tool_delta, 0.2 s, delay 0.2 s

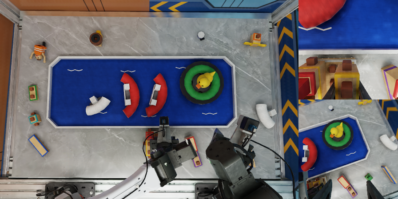R 226 587 -48, 21 82 54, 94 -2 -34, 53. L 65 800 -81, 7 96 28, 100 -8 1, 31. Camera 860, 1 100 10, 100 -1 0

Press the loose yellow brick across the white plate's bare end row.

R500500500500500500499 L490501511500498502469
